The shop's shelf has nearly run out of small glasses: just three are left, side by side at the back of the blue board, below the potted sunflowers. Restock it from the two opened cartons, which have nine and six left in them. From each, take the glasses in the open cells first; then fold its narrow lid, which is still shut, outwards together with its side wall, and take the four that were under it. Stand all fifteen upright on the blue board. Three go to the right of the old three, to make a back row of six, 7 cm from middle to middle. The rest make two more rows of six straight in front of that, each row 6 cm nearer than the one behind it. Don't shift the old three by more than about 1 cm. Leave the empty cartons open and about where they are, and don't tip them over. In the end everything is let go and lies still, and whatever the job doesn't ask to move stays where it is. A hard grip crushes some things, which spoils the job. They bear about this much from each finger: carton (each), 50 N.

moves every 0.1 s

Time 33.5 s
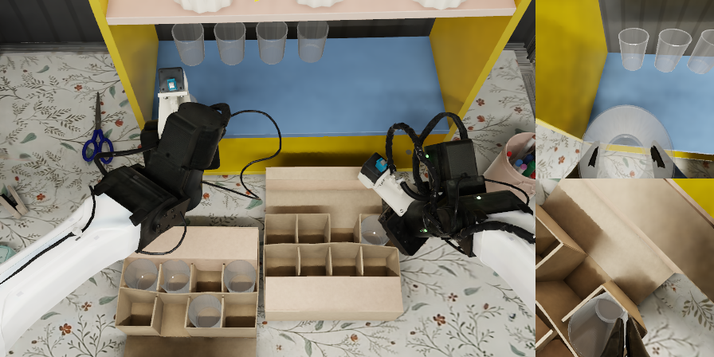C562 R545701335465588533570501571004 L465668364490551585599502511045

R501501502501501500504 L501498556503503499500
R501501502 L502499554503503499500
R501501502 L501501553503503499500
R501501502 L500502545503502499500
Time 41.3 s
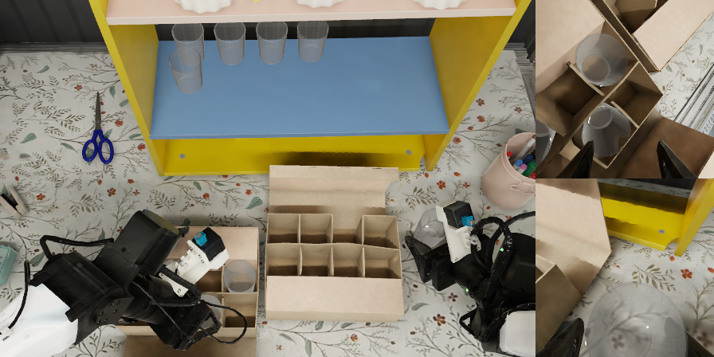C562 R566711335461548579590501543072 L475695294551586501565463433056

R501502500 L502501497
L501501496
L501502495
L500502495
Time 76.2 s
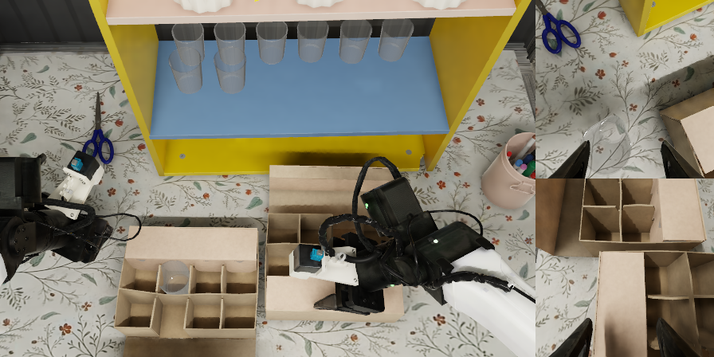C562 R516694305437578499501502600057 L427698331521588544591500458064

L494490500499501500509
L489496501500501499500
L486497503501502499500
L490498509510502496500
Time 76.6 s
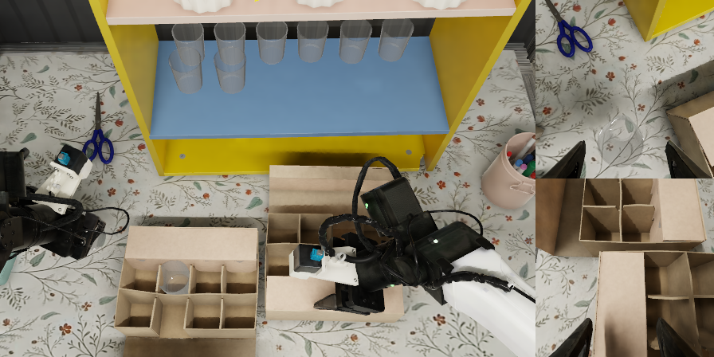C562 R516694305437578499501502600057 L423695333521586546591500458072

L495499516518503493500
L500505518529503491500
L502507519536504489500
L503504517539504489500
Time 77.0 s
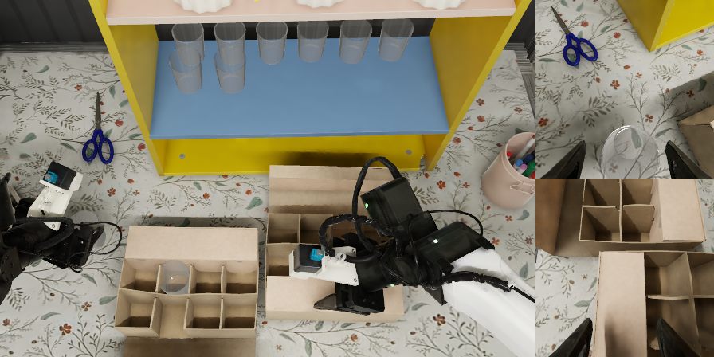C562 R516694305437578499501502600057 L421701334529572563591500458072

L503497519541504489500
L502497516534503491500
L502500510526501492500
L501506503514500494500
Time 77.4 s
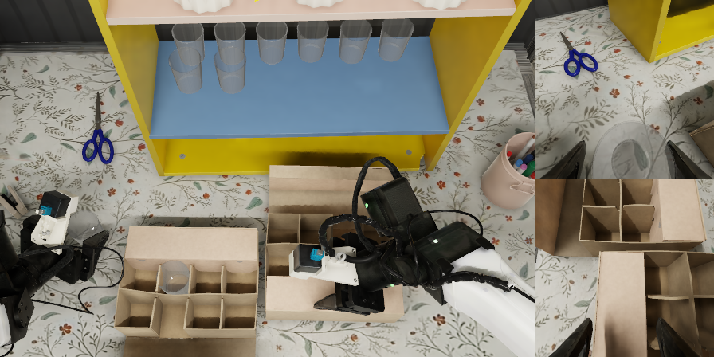C562 R516694305437578499501502600057 L421708335536552577590502457072

L502515495505499494500
L501511495501499496500
L502507496500499497500
hold
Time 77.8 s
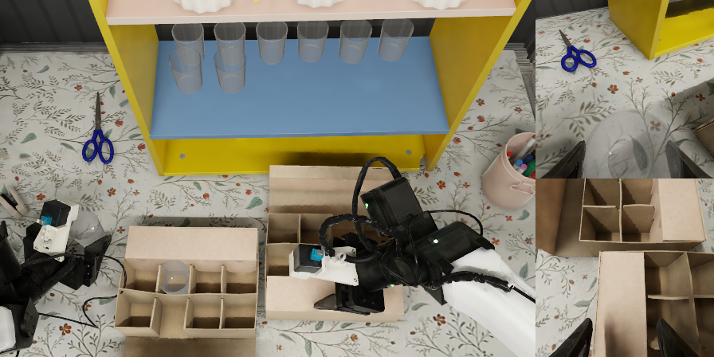C562 R516694305437578499501502600057 L421711334537549579590501457072

L501500498
L502503497
L502504496498499497500
L502504496498499498500
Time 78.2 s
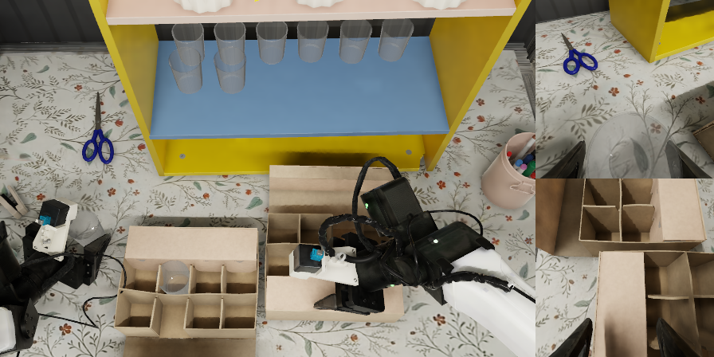C562 R516694305437578499501502600057 L421711334537548580591501458072

L501504497
L501503498
hold
hold
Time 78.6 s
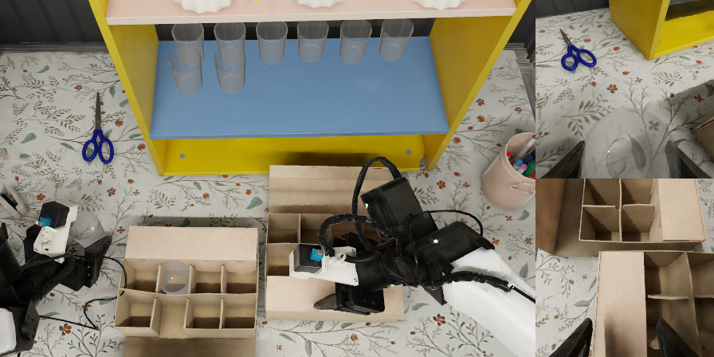C562 R516694305437578499501502600057 L422711333537549579591499458072

hold
hold
R499502500501501500511 L499500500500500500467
R497505501502502501511 L499500500500500500467
R497509500502502501506 L500500500500500500481
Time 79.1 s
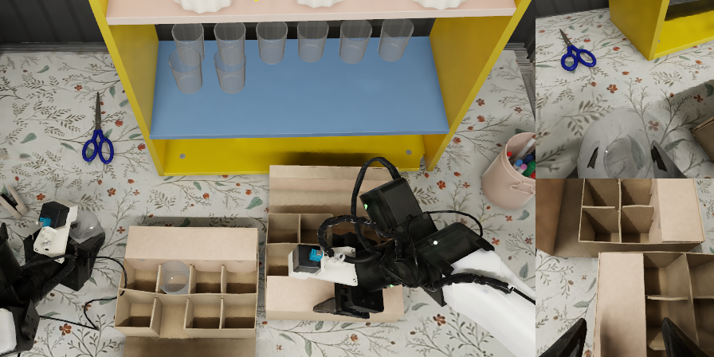C562 R515694305437577500501501600067 L422711333537549579591499458045

R498513499 L500500500500500500495
R500514500500500500500 L501496495496500499495
R500514501 L502491490491499498495
R500513500 L500473488488493497505
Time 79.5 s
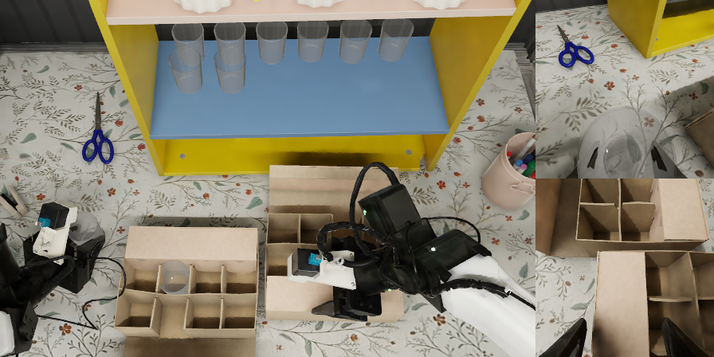C562 R515696304436577502502500600067 L422710332537551577591496459045

R501514499 L496457490486488498500
R501513498 L493439496489484499500
R501512498498500499500 L493433497490483500500
R501511498 L496433498491481501500
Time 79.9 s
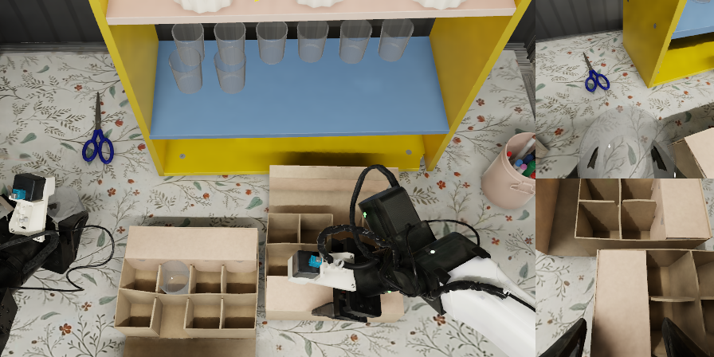C562 R515697304436577502502499600067 L421686333527551581595497470045

R501511498 L498433500493479501500
R501511498 L516438511498475501500
R501511498 L529443521504471501500
R501511498 L551461525506475500500
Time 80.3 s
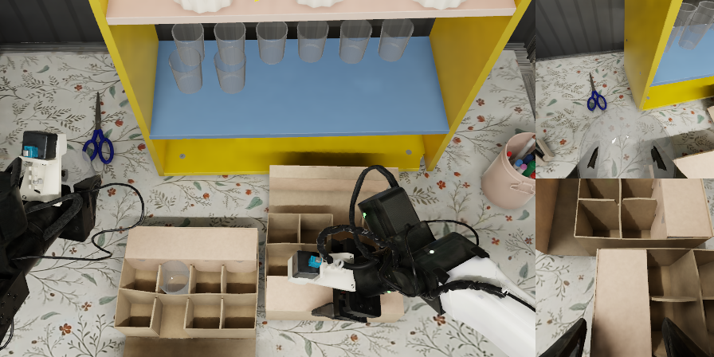C562 R515698304437577501502500600067 L435667338517552584598498481045

R501509498 L558473528507477499500
R500504500 L561481527507479499500
L565479528508481499500
L567475528509482498500
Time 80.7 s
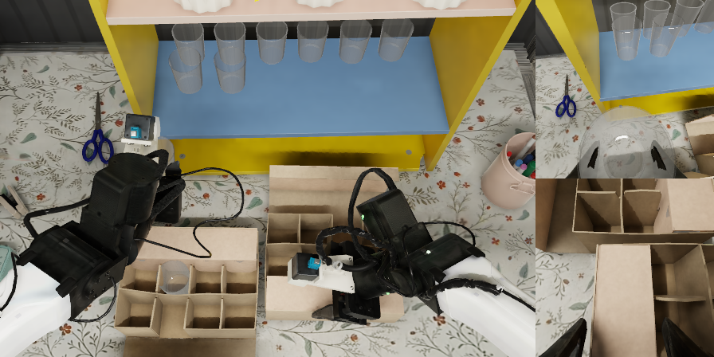C562 R515699304437578500502501600067 L462669344509554583599502489045

L568475527508483498500
L568480525506483499500
L567486522504484501500
L556491532503488502500
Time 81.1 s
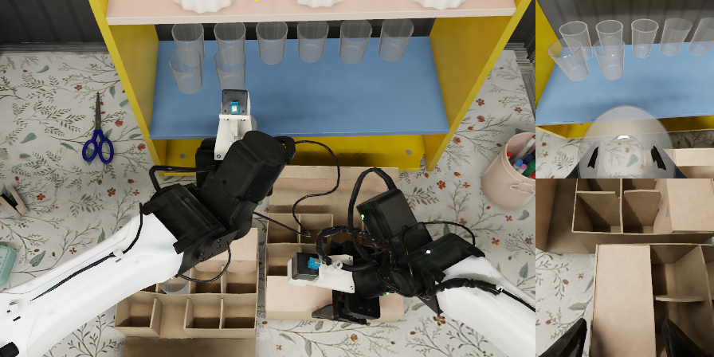C562 R515699304437578500502501600067 L491667353503552585600500496045

L545494542503492502500
L521495553503495502500
L506494559503497501500
L493496560502498502500
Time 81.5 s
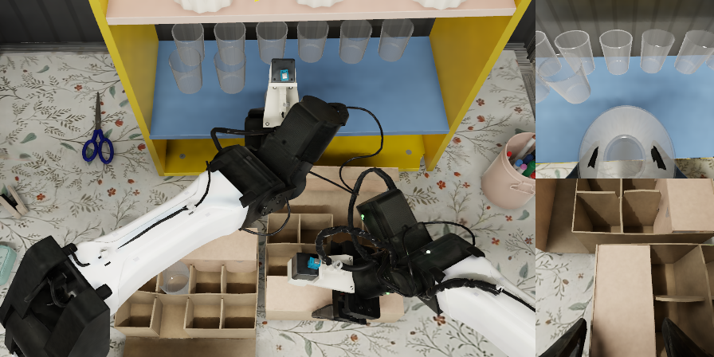C562 R515699304437578500502501600067 L502669369501551586600499499045

L491498560501499503500
L494502551501500503500
L497505543501501503500
L498508531501500503500
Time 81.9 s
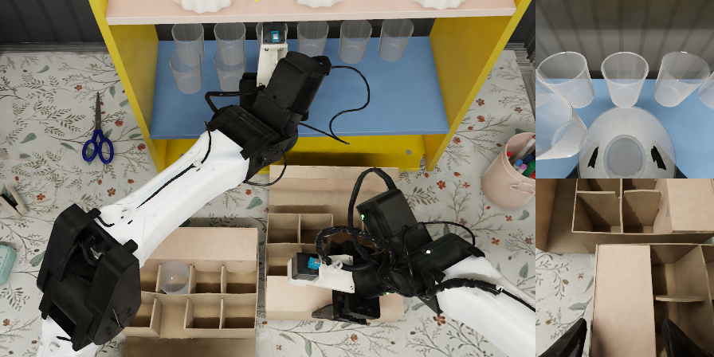C562 R515699304437578500502501600067 L500672387499550586600499501045

L499506525502500502500
L499504514
L498501507
L499499503
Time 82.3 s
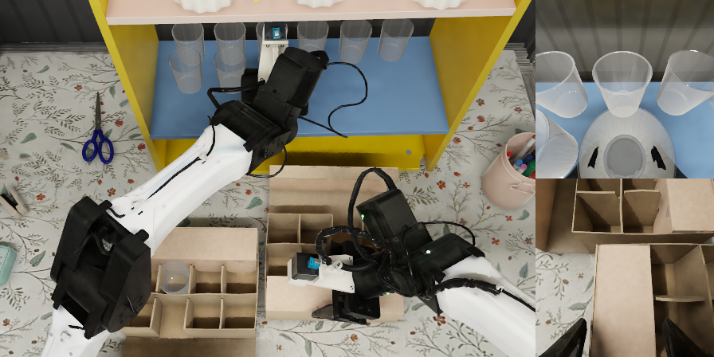C562 R515699304437578500502501600067 L500675391500551586600499501045

L498499503
L497499502
L497499502
L497499502
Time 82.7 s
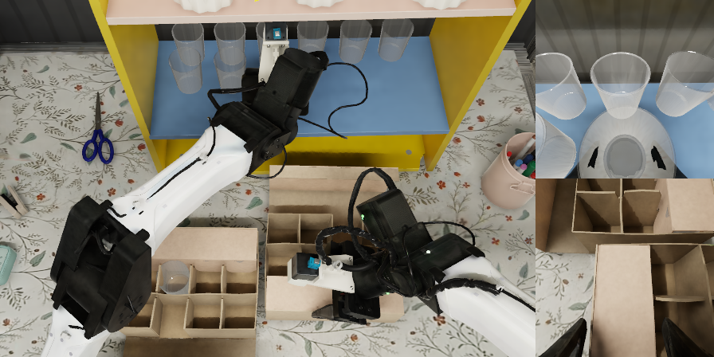C562 R515699304437578500502501600067 L501675391500549587600499500045

L497499501
L497499501
L497499501
L497499501
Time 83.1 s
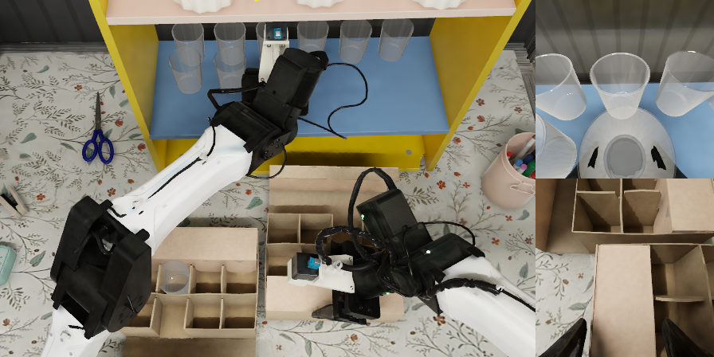C562 R515699304437578500502501600067 L501675391500549587600500500045

L497499501
L498500501
hold
hold
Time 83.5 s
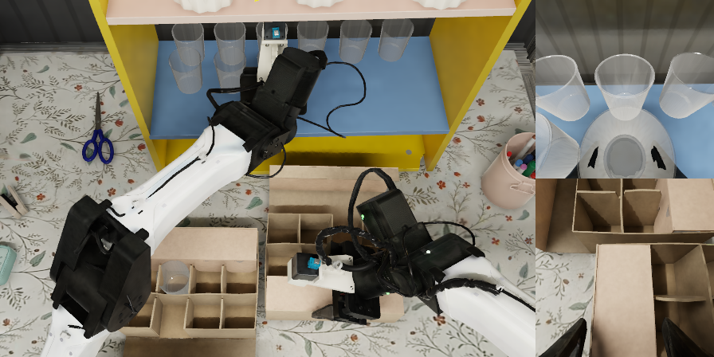C562 R515700304437578500502501600067 L500675391499549587600501501045

hold
hold
R500500500500500501495 L501500500500499500514
R500500500500500500495 L501500500500499500513
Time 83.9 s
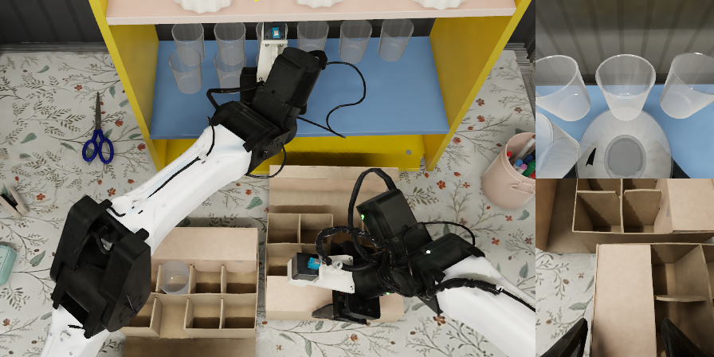C562 R515700304437578500502501600064 L499675392498549587600501501052

R500500500500500500495 L501500500500500500509
R500500500500500500495
R500500500500500500495 L502499500
R500500500500500500495 L502499499
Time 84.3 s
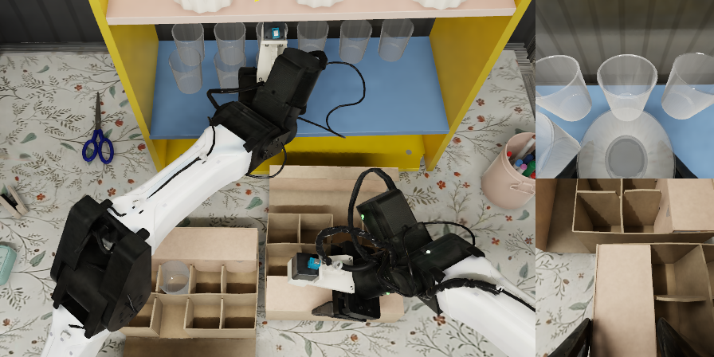C562 R515700304437578500502501600057 L499675392498549587600501502056

R500500500500500500495
R500500500500500501495
R500500500500500500495
R500500500500500500495
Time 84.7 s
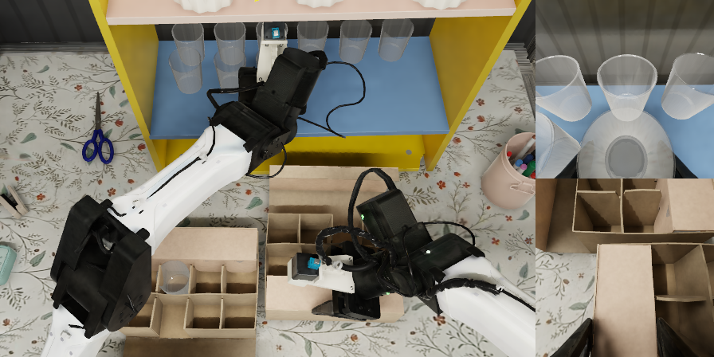C562 R515700304437578500502501600055 L499675392498549587600501502056

R500500500500500500509
L502499489
L503498478499500499500
L501496455
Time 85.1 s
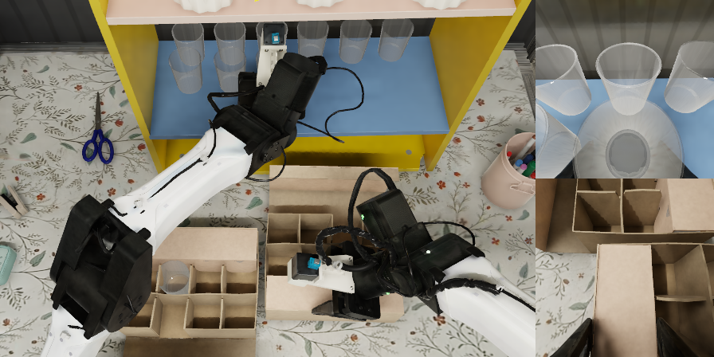C562 R515700304437578500502501600055 L499679389497550586600502502056

L503484435502499498500
R500500502502500501500 L503474416502500497500
R499500503505500501500 L502472411503500496500
R499499504509501501500 L496476414499512488500
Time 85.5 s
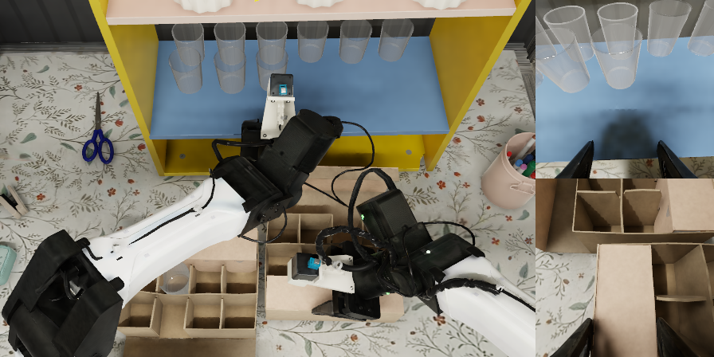C562 R515699304437578500502501600055 L501677363501553585600503497056

R499498506513501501500 L490482419495523481500
R500497508519501500500 L480493422487532479500
R500496509522502499500 L477498427482538479500
R500495510525502499500 L473506425478541484500
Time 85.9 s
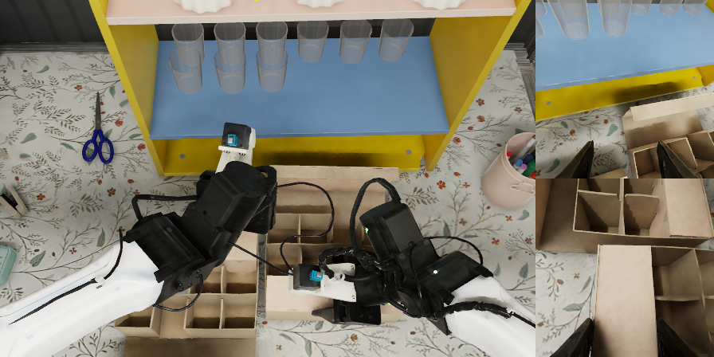C562 R515699303436576510502489599056 L491676339531562572595484473056

R500494511527503499500 L470514419475543488500
R500493510529503499500 L466519411472544494500
R501492510530503499500 L462523404470545498500
R501492509529503499500 L458524399471545502500
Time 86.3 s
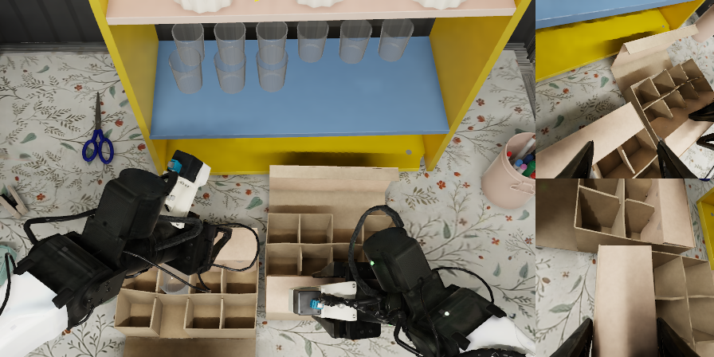C562 R515697302437573525502469595056 L478678322554571546582470451056

R501492509528503499500 L454525395471545505500
R501492508527503499500 L466532429481534505500
R501493507526503499500 L479538465492524504500
R501494506522502499500 L492540487495513502500
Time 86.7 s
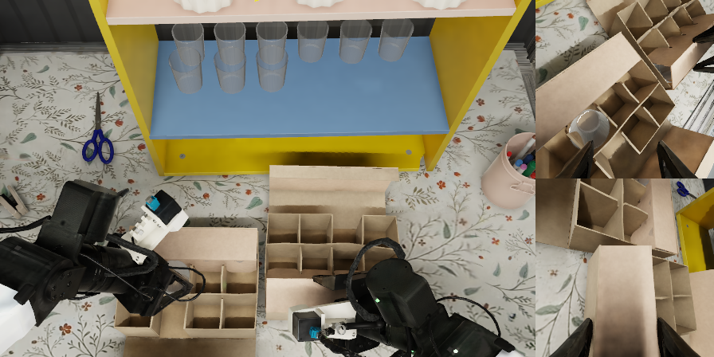C562 R515696301437566542502448585056 L465687305557581513567464435056

R501495505518502499500 L498538497496505500500
R501498503513501499500 L502521499498502498500
R501500500510500499500 L503509498500502497500
R501500500507499500500 L503501497501502496500
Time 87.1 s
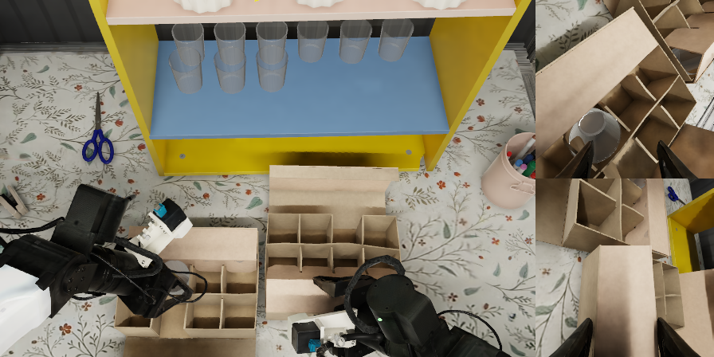C562 R515695301438562548502440580056 L464694306555583511567464435056

R501501501506499500500 L502500494500502497500
R500501501505499499500 L502501493499502497500
R501501501504500499500 L501502491499502497500
R501501501504500499500 L501501492499502498500
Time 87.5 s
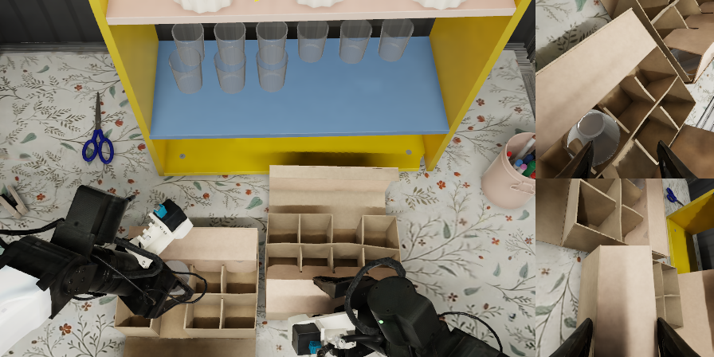C562 R515695301437561548502439579056 L464695305557582510566463435056

R500501501504500499500 L501500494
R501501501503500499500 L501497498
L501498498
hold
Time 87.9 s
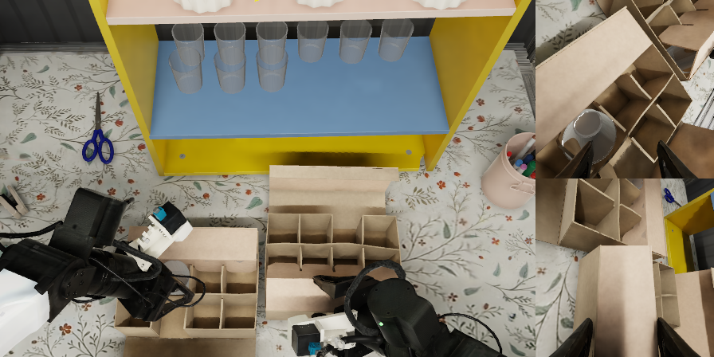C562 R515695301438560550502437578056 L465694304558581510564462434056

hold
R501502499
R501502499
R500502498
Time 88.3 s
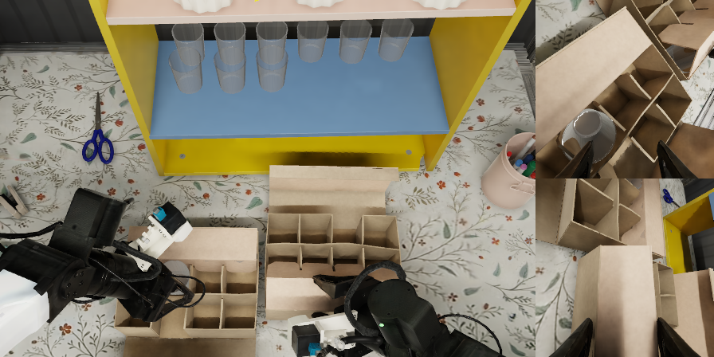C562 R515695302438560551502436577056 L465694304558581510564462434056

R500502498
R501502499
R501502499
R500502499
R500502498
R500502499
R500502499
R500502499
R500502499
R500502499
R500502499
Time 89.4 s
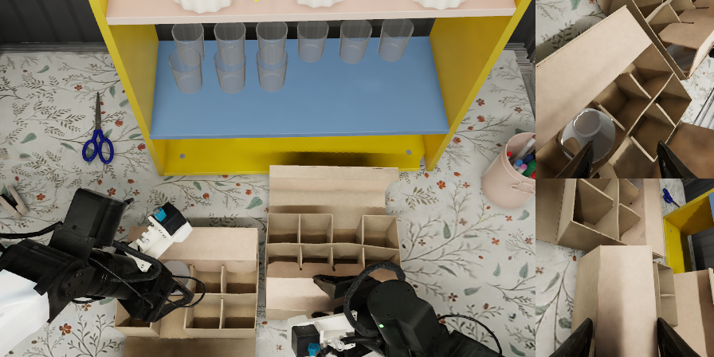C562 R515695302438560551502436577056 L465695304558581510564462434056

R500502499499499500514 L500503503501499500460
R500502499499499500507 L500505506501499499460
R501501497495499500500 L501508508502499499471
R500498498492500501500 L503509511502500499492
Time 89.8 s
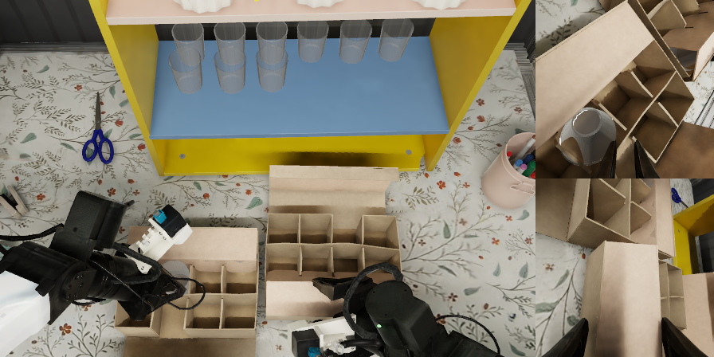C562 R516698300438563547498439579064 L464696304558581509564462434013

R499497496486500502500 L503511511502500499495
R498494497481500502500 L503511511
R498492496477501503500 L502509509
R498492494475502503500 L502507509502500499500
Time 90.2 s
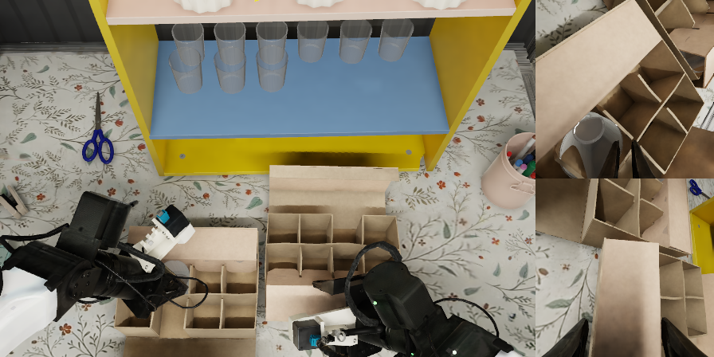C562 R516698299438571535497454589064 L465699305558581510564462434010

R500489487473503502500 L500507507
R502487480472503500500 L499508504
R502485473472503500500 L497508502
R502484470472504500500 L497507502
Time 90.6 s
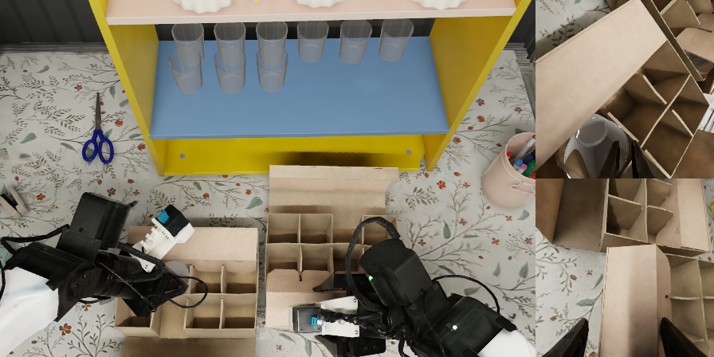C562 R516695294438577518498476597064 L465700306558580510565461434010

R501484468472504501500 L497506503500501501500
R501484467473504501500 L497506503
R499487467473504501500 L496506505503500505500
R498488467474504502500 L494506508507498510500
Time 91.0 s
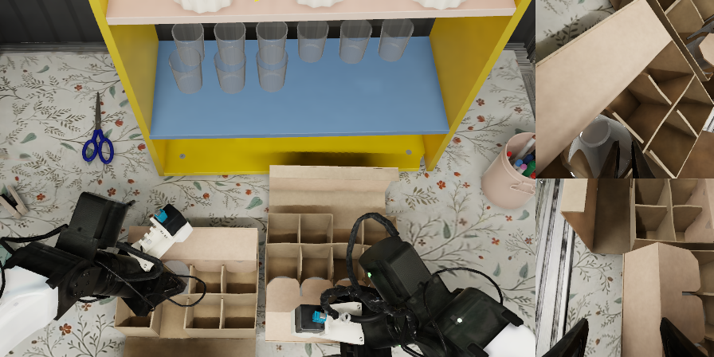C562 R516693285439579499500501600064 L464701306558581511565463434010

R496492469476503502500 L493505509513497516500
R495493471479503503500 L492504511518496521500
R493499481484502504500 L491502510520495522500
R492505489489501504500 L491502510520495521500
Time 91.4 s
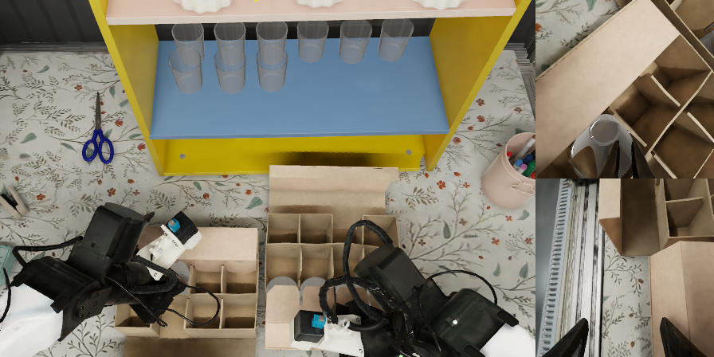C562 R516693277438577484501521598064 L464701307544586524569485429010

R494512495493501503500 L496502505514497515500
R494512500497501503500 L501502500509499509500
R493508504500502504500 L500502500504499505500
R493506506502502504500 L500502500502499503500
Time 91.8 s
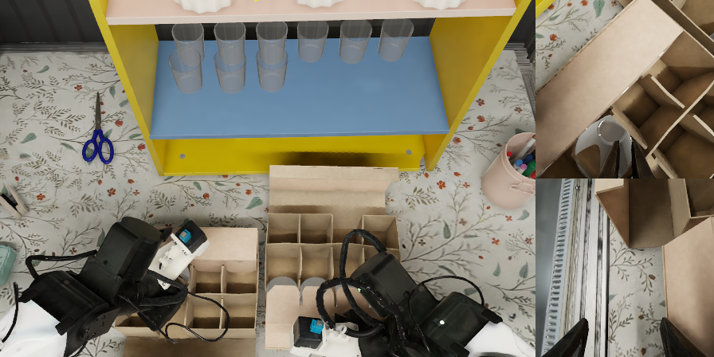C562 R516699274439576479501527596064 L464701307536587533569498428010

R494504506501502503500 L499502500
R496503504501502502500 L499502500
R495500504501502502500 L499502500
R495497505501502503500 L500502500
